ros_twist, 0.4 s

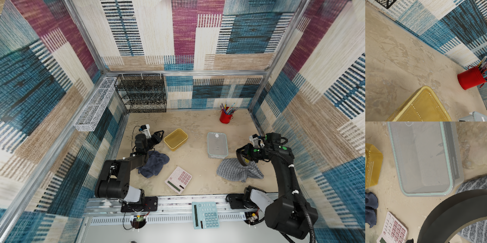R 227 -276 182, 43 50 -75, -28 -72 -64, 20. L 394 201 153, 83 -50 -25, -16 -65 74, 49. Camera -113 56 901, 63 -1 -78, -2 -100 -1

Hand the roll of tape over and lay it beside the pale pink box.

right_twist: {linear: {x: 0.054, y: 0.128, z: 0.050}, angular: {x: 0.38, y: -0.09, z: 0.10}}
right_gripper: {position: 0.000}
left_twist: {linear: {x: -0.024, y: -0.051, z: 0.028}, angular: {x: -0.36, y: 0.13, z: -0.27}}
left_gripper: {position: 0.048}
